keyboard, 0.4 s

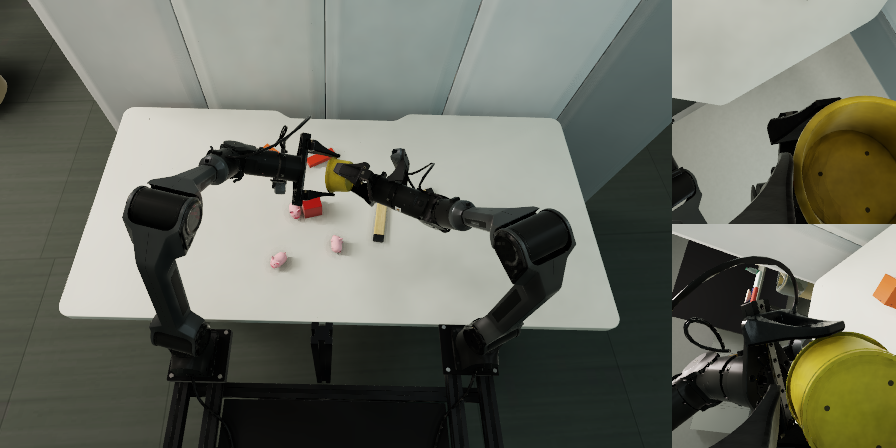R 40 771 525, -84 21 50, 33 93 17, 91. L 3 777 535, 93 37 8, 12 -48 87, 81. Camera 1021, 2 88 47, 100 -2 0

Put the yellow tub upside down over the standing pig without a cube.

R> f1 x35 L> x12
